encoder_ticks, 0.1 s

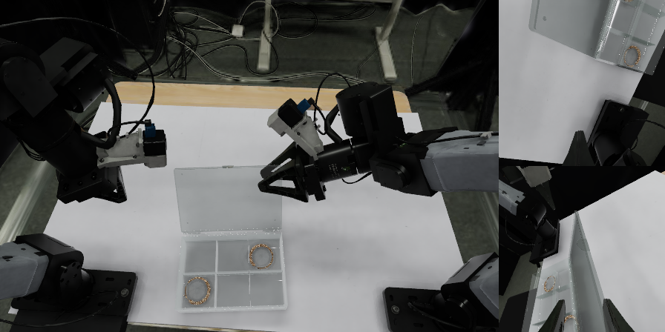R joints 38 82 31 12 -52 -3, 173 -8 133, -10 92 -39, 89 -9 -45, 37. L joints -20 62 53 -82 14 48, 120 223 149, -10 -23 -97, -92 -35 18, 0. Camera -85 -3 579, 53 5 -84, 6 -100 -2
2480,2977,2405,2181,1458,2013,37,1820,2750,2649,1116,2210,2598,0

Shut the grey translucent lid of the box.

2544,2885,2326,2257,1613,2101,37,1820,2750,2649,1116,2210,2598,0
